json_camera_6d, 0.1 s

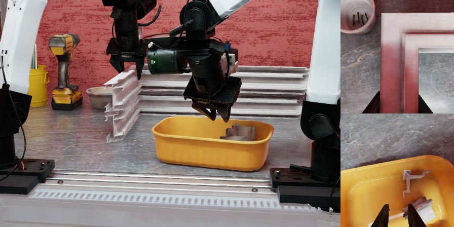R 102 3 1046, 26 62 74, 89 14 -43, 23. L -103 -104 1326, 3 76 65, 99 6 -11, 37. Camera 351, 0 -97 -24
{"right": {"position": [0.102, 0.003, 1.046], "rotation": [0.373, -0.771, 0.516, 0.892, 0.144, -0.429], "gripper": 0.023}, "left": {"position": [-0.103, -0.104, 1.326], "rotation": [0.124, -0.648, 0.751, 0.992, 0.057, -0.114], "gripper": 0.037}}

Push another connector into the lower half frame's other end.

{"right": {"position": [0.114, 0.008, 1.039], "rotation": [0.335, -0.819, 0.467, 0.885, 0.103, -0.455], "gripper": 0.022}, "left": {"position": [-0.101, -0.104, 1.332], "rotation": [0.120, -0.649, 0.751, 0.992, 0.056, -0.111], "gripper": 0.000}}
